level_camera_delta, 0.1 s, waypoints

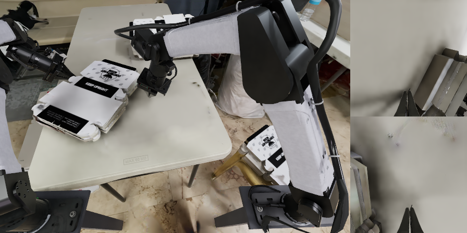R -87 434 420, -30 94 19, 91 34 -26, 0. L -414 449 526, 64 75 18, 72 -66 21, 0. Camera 460, 1 81 59, 100 -2 0

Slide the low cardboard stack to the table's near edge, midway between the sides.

R467511500489510507500 L510493497499500496501
